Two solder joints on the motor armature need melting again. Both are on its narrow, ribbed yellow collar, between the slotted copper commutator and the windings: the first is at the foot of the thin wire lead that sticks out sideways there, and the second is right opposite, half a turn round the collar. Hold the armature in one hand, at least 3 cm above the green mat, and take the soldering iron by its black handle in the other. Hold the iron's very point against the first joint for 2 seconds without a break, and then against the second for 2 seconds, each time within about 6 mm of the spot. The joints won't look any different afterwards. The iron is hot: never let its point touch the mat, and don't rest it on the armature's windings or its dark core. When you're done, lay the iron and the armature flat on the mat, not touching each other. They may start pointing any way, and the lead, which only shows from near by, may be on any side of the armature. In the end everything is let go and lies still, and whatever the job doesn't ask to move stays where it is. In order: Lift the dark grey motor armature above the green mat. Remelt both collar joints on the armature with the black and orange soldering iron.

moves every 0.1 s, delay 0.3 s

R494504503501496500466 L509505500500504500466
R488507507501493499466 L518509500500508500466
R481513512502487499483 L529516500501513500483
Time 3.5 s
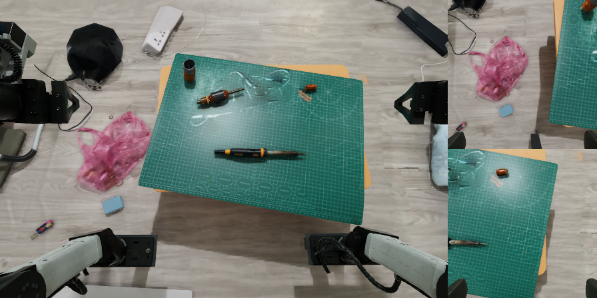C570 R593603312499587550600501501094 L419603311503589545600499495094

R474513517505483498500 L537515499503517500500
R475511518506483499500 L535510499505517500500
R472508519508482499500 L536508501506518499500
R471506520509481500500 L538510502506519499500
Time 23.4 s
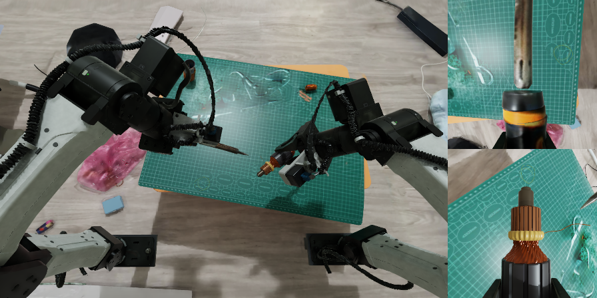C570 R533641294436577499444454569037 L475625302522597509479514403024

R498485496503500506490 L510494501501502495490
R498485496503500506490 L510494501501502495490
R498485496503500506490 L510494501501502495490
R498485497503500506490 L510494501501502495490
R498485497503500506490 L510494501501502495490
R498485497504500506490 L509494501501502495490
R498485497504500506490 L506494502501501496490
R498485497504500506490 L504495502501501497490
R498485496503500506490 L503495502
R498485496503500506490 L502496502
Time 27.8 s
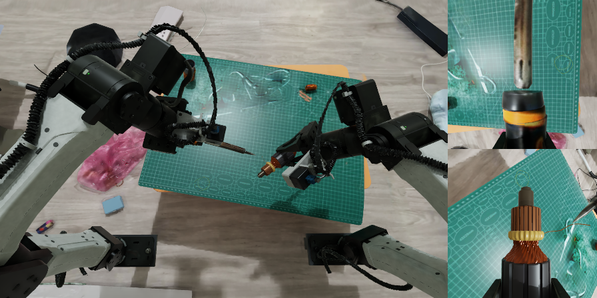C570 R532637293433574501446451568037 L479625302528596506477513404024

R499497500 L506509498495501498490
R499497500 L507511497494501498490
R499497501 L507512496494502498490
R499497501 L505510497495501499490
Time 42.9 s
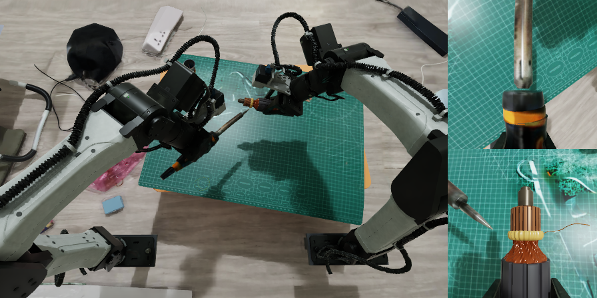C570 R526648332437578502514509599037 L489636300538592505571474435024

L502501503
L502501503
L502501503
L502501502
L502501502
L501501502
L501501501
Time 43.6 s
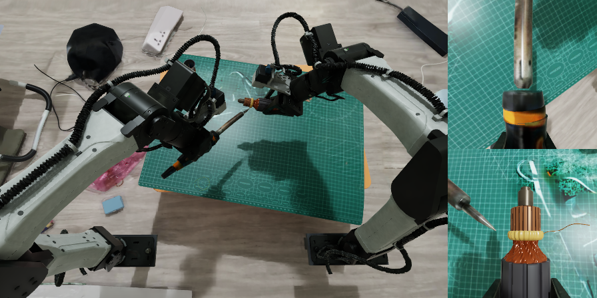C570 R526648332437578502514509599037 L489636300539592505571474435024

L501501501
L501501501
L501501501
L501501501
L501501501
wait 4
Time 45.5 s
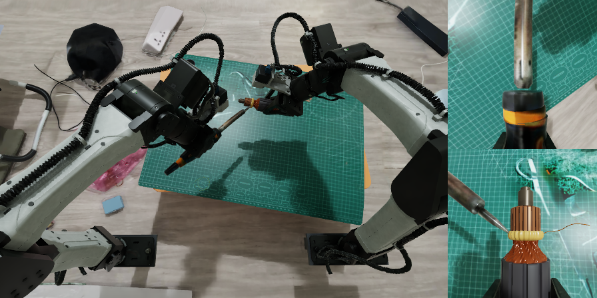C570 R526648332438578503514508599037 L491637302538592506572475435024

R498498499 L499501502
R499498499 L499501502
R499498499 L499501502
R499498499 L499501502
R499498499 L499501502
R499498499 L499501502
R498498499 L499501502
R499498499 L499501502
R498499499 L499501502
R498499499 L499501502
R499498499 L499501502
R499498499 L499501502
R498498499 L499501502
R498498499 L499501502
R499498499 L500500501
R499498499
R498498499
R498498499
R498498499
R498498499
R498498499
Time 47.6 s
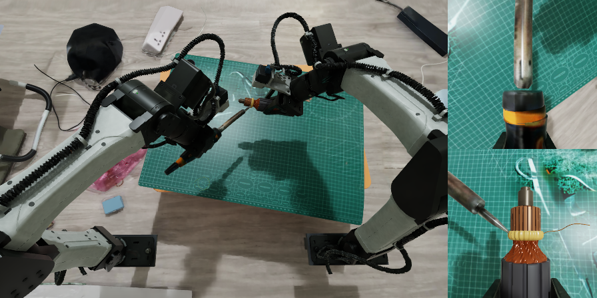C570 R526648332438578503515508599037 L491637303537593507572476435024

R498498499
R498498499
R498498499
R498498499
R499498499
R498498499
R498498499
R499498499
R499498499
R498498499
R498498499
R499498499
R499498499
R502503504 L497498494
R506508509500500500490 L495495489
R514518516501501498490 L491495483500500499490
R521529522502501496490 L487495477501501499490
R524535525503501494490 L484495473501503499490
R528542529504502492490 L488505477504508496490
R530545532506502490490 L493517485506513494490
R529544532507502489490 L496523490507515494490
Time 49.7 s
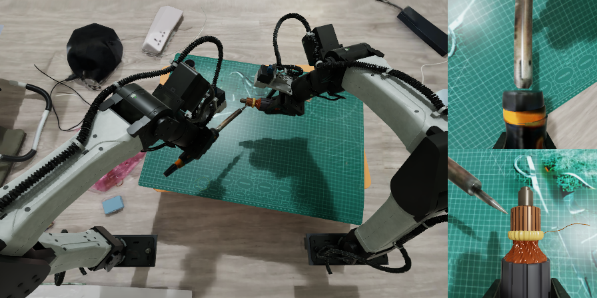C570 R529651334438578502514509599037 L488638301534593511575480437024

R526545527507502490490 L499527499510518493490
R522544523506502491490 L502527504514520492490
R518540519505502492490 L504523504514520491490
R515538518505502492490 L506522505516522490490
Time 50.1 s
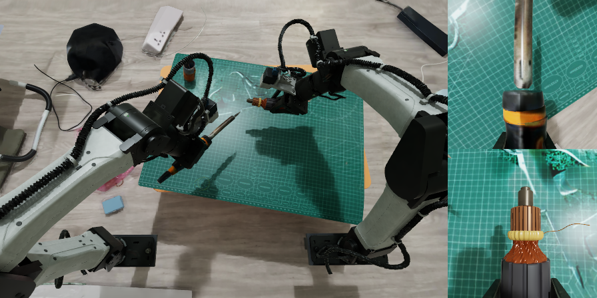C570 R535661339441581504515506599037 L483648301535592515572484432024

R514538517505502493490 L509522508517523489490
R514536516504502493490 L510521505516523489490
R514534515504502493490 L512521503514523490490
R514530514504502493490 L514521501512522490490
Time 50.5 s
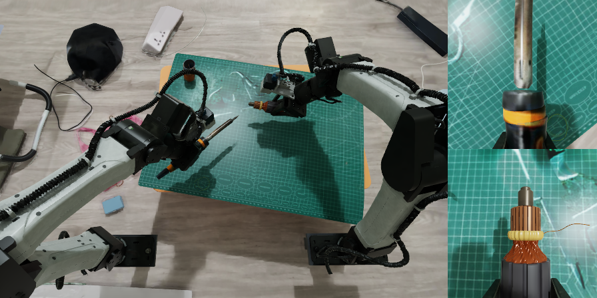C570 R536667340442581504515505599037 L481659305538590522566491425024

R514527513504503493490 L514522498509521491490
R514524513504503494490 L513515494506518492490
R514522513503503494490 L514511491504516492490
R514521512502503493490 L514509488502515492490
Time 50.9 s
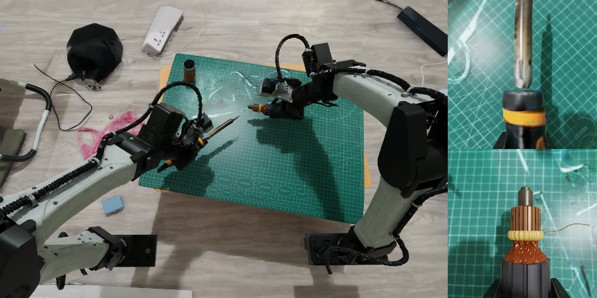C570 R536671341442581505514504599037 L480668310542586529558499419024

R514520512502503493490 L512512485500514493490
R514519512502503493490 L510513483499513494490
R513519512502503494490 L510511483498513494490
R514518512502503494490 L510509483498512494490
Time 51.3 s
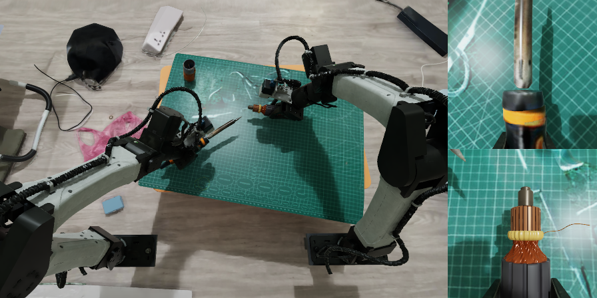C570 R536672341442581505515504599037 L481672312545583532555502416024

R513518512502503494490 L510509482498512494490
R513518512503503494490 L510510480498512495490
R513518512503503494490 L509509480497512495490
R513518512502503494490 L509506480497512495490
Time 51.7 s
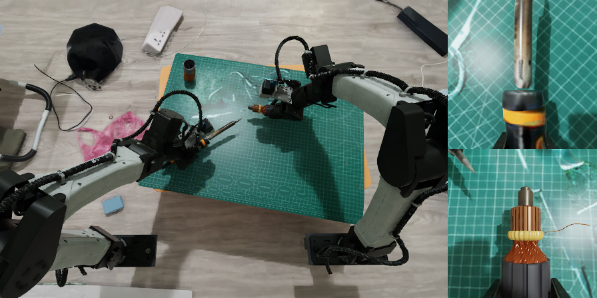C570 R536672341442581505515504599037 L481674312546583532554503416024

R514519511502503493490 L509503480497512495490
R514518511502503493490 L509502480497512495490
R514518511502503493490 L509503479497512495490
R514518511502503493490 L509503479497512495490
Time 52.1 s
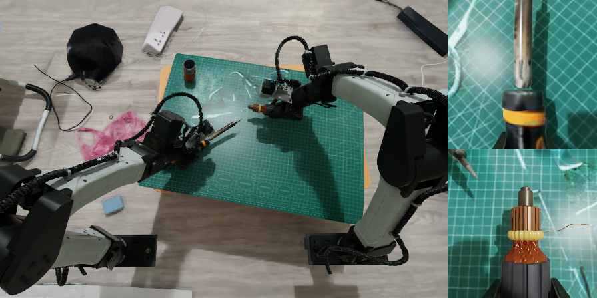C570 R536672341442581506515503599037 L481676313546583532554503416024

R514518511502503494490 L509503479497512495490
R513518511502503494490 L508503479496512495490
R512516510502502494490 L508503478496512496490
R510514509502502495490 L508503478496512496490
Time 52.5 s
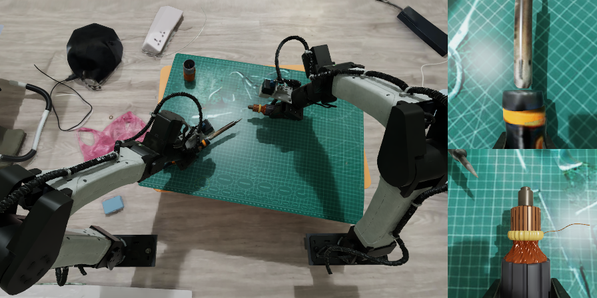C570 R536673342443582506515503599037 L481676313546582533554503416024

R510512508502502495490 L508503478496512496490
R509512508502502495490 L508503478496512496490
R509512508502502495490 L508503478496512496490
R509512508502502495490 L508502480496511496490
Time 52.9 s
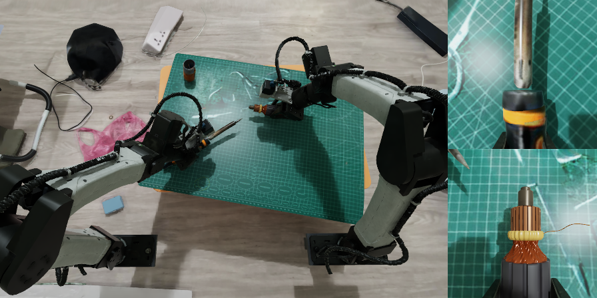C570 R537674342443582506515503599037 L481676313546582533554503416024

R509512508502502495490 L508500484497508496490
R509512507501502495490 L507498489498506496490
R508511506501501496490 L506497491498505496490
R507507505 L505497492498504496490
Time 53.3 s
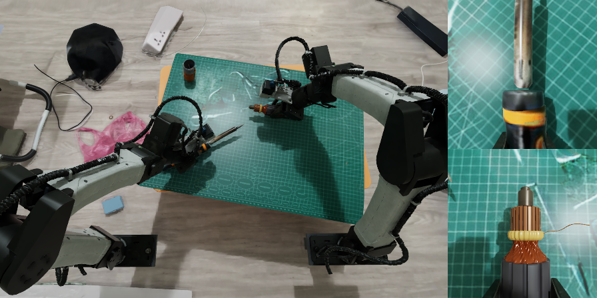C570 R537674342444582507516502599037 L481677310548583529549501413024

R505503504 L506497491498504496490
R503502504 L506497491498504496490
R503502504 L506497491498504496490
R503502504 L506497491498504496490
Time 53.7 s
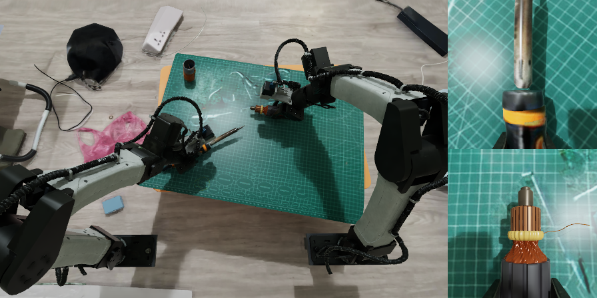C570 R538677343446584507516502599037 L482677310549583528549501413024

R503502504 L506497491498504496490
R503502504 L506497491498504496490
R503502504 L505497492498503496490
R503502504 L504498493497502497490
R503502504 L503498495498501498490
R503501503 L502498497
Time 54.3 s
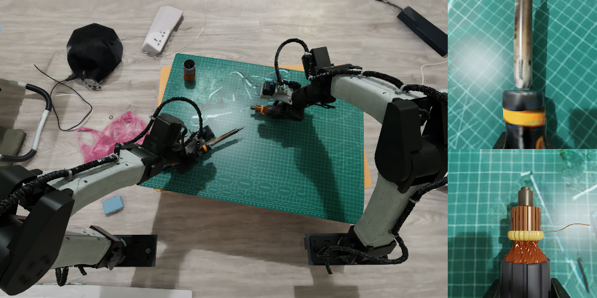C570 R538677343446584507516502599037 L482677309550582527547501411024

R502500503 L501499498
R501499503 L500499498
R500499502
R499499502
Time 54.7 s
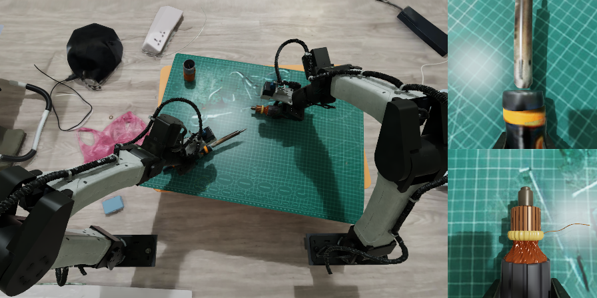C570 R539677343447584507517502599037 L483677308552581526545500411024

R500499502
R500499502
R499499502
R499499502
R500499502
R500498502
R500498502
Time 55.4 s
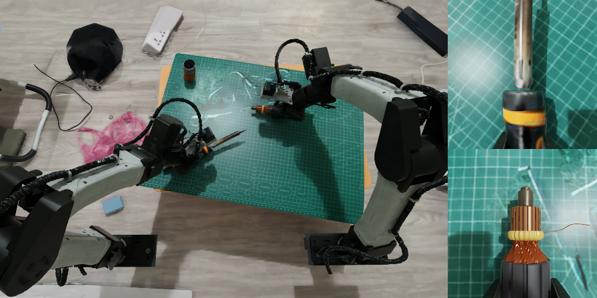C570 R539678343447584508517502599037 L483677308552581526545499411024

R499498502
R499500502 L499501501498499503490
R499501502 L499504501497500506490
R499503502 L499506502496500509490
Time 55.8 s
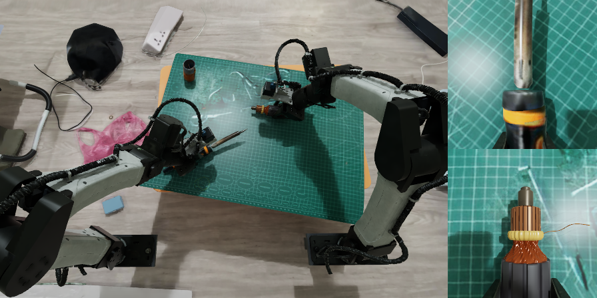C570 R539678343447584508517502599037 L483677307553581525546498411024

R500504501 L499508503496500511490
R500503501500500500524 L499507506498499509537
R500502500500500500524 L497509506499498508537
R500502499500500500521 L496509506499498507528
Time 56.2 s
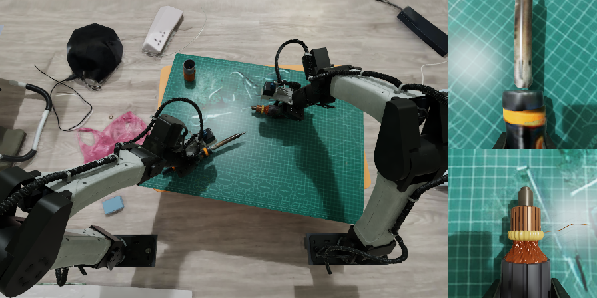C570 R539678344447584508517501599038 L483677306550584521545496411028

R500502498 L496509506499498506500
R500503497 L497509506499499506500
R501503496 L497509506499499506500
R501503495 L497509506500499506500
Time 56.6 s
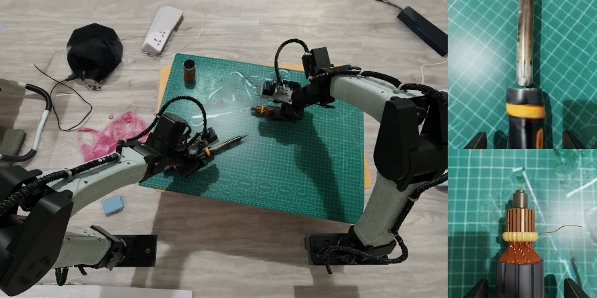C570 R539678345446584510516499599060 L483677306549585521545496411060

R501494495 L497500506500499505500
R501485495 L497491506500499505500
R501467495 L497472506500499505500
R500448496 L497455507501499505500
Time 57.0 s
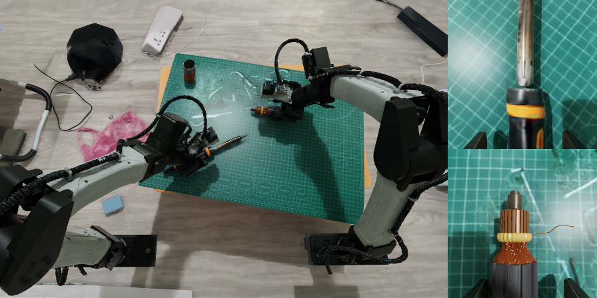C570 R539678345446584510516499599060 L483677306548585520545496411060

R501434495 L497443507502499504500
R501425492 L495443504501499505500
R502434488 L492459499498499507500
R503447484496500499500 L490472496497499507500
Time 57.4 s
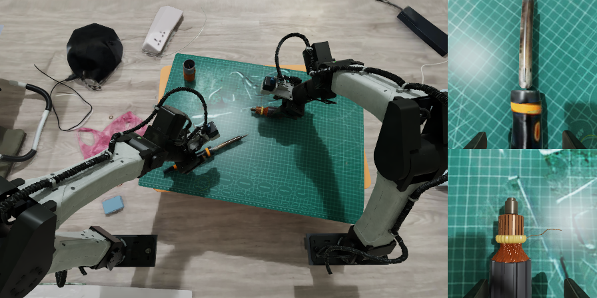C570 R538670347446584510516499599060 L484664308549584522545497411060

R504468480494500499500 L490488496496499508500
R503481480493500499500 L491496497498499507500
R503486483495500499500 L493499501499499506500
R502485487497500499500 L495499504501499505500
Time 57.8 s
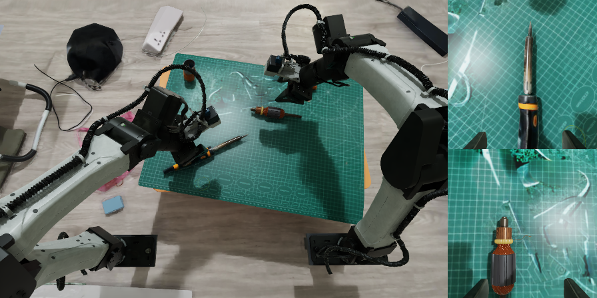C570 R538655348446583512516497599060 L484652307548585520545496411060

R502484489 L496497506502499504500
R502484490 L497497507503499504500
R502484491 L497497507503499504500
R501484491 L497497507503499504500
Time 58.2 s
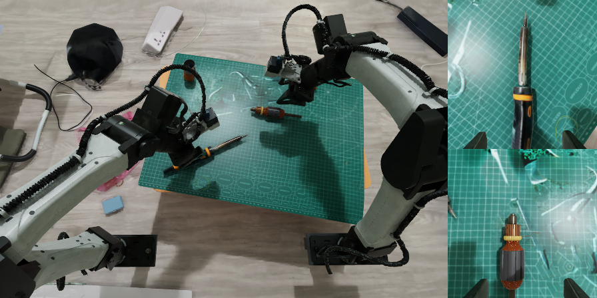C570 R539655347446584509516499599060 L483652306547586518545494411060

R501484491 L497497507503499504500
R502484491 L497497507503499504500
R501484491 L498497506502499503500
R501484491 L499498505
R501484491 L499500502
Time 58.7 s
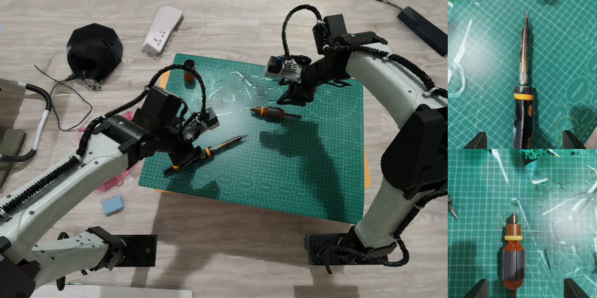C570 R539656347446584509516500599060 L483652307546587520546496411060

R501484491 L499502501
R501484491 L500502501
R501484492
R501487495 L500502501
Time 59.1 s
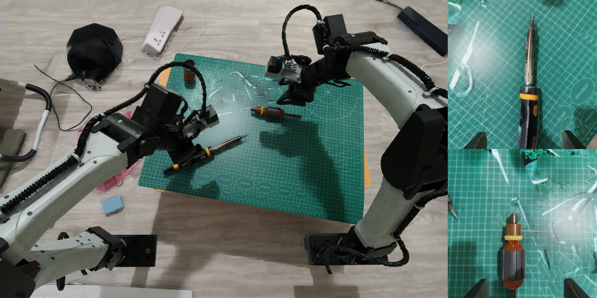C570 R539655347447584509516500599060 L483651308545587521546498411060

R501493497
R500499497
R500501497
R500501498
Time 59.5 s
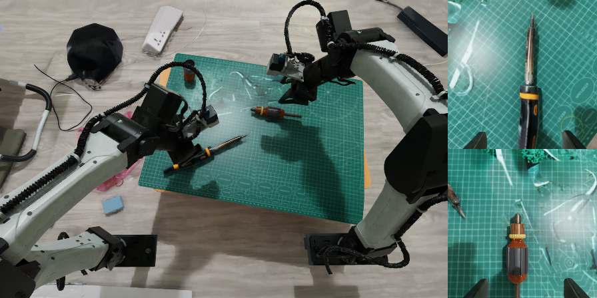C570 R539651345446584509516499599060 L482651308545587521546498411060

R500501498
R500501498
R500501498
L500502500
L500502500
L500502500
L500502500
L500503500
L500503500
L500503500
